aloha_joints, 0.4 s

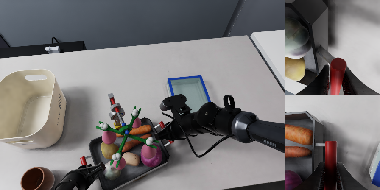R joints 26 94 -37 50 21 -40, 273 -142 57, 27 37 -89, 29 -91 -29, 15. L joints -73 85 -23 64 26 36, 186 119 48, 52 -15 -84, -28 90 -34, 15. Camera 60 -30 639, 53 -7 -85, -14 -99 0
[-1.276, 1.489, -0.400, 1.111, 0.454, 0.623, 0.15, 0.455, 1.648, -0.638, 0.874, 0.370, -0.705, 0.15]

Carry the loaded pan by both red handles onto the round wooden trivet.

[-1.278, 1.494, -0.397, 1.112, 0.450, 0.631, 0.30, 0.454, 1.651, -0.627, 0.875, 0.378, -0.706, 0.30]
